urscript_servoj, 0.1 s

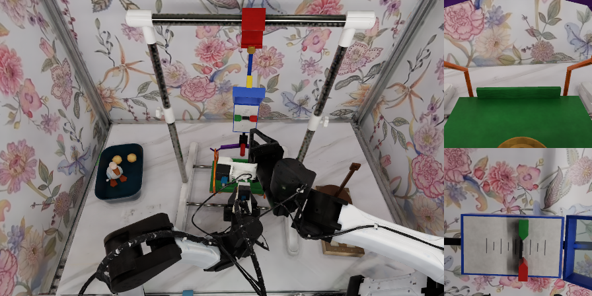R joints 60 75 66 7 46 -90, 299 -22 398, 97 25 -1, 1 2 100, 40. L joints -67 103 41 48 -62 -12, 290 -4 167, 99 -8 -9, -8 -100 -1, 38. Camera -129 59 887, 64 0 -77, -1 -100 0
servoj([1.0558, 1.3169, 1.1593, 0.1304, 0.7998, -1.5696]) # right
rq_move(147) # right
servoj([-1.1702, 1.7910, 0.7234, 0.8360, -1.0801, -0.2038]) # left
rq_move(154) # left

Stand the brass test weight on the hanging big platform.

rq_move(149) # right
servoj([-1.0958, 1.8707, 0.7847, 0.8674, -1.0070, -0.1710]) # left
rq_move(255) # left
